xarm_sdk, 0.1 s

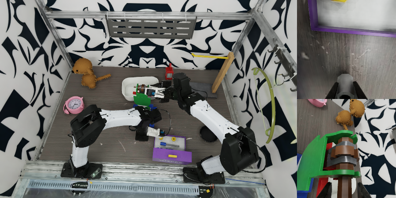R 347 -37 261, 49 76 -43, 71 -8 70, 34. L 184 7 32, -1 0 -100, -100 4 1, 20. Camera -169 -36 925, 56 2 -82, 4 -100 0
right.set_servo_cartesian([347.0, -37.0, 260.9, 121.4, -35.4, 127.4])
right.set_gripper_position(314)
left.set_servo_cartesian([184.3, 6.6, 31.9, 179.5, 0.1, -92.4])
left.set_gripper_position(192)

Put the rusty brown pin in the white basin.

right.set_servo_cartesian([347.2, -37.1, 261.0, 121.4, -35.4, 127.4])
right.set_gripper_position(316)
left.set_servo_cartesian([183.7, 7.3, 30.0, 179.1, 0.6, -92.5])
left.set_gripper_position(0)
